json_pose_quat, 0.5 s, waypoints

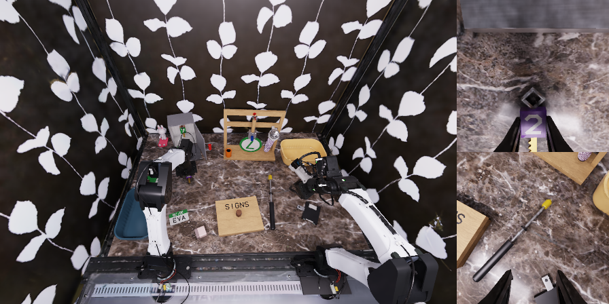R 269 -227 171, 46 33 -82, 57 -82 0, 46. L 430 269 17, 20 4 -98, 23 -97 0, 28. Camera -131 74 873, 64 -2 -77, -1 -100 1
{"right": {"position": [0.269, -0.227, 0.171], "rotation": [0.090, -0.911, -0.287, -0.283], "gripper": 0.046}, "left": {"position": [0.430, 0.269, 0.017], "rotation": [0.010, -0.988, -0.117, -0.101], "gripper": 0.028}}

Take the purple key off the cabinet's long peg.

{"right": {"gripper": 0.048}, "left": {"position": [0.431, 0.270, 0.019], "rotation": [0.011, -0.988, -0.118, -0.103], "gripper": 0.020}}
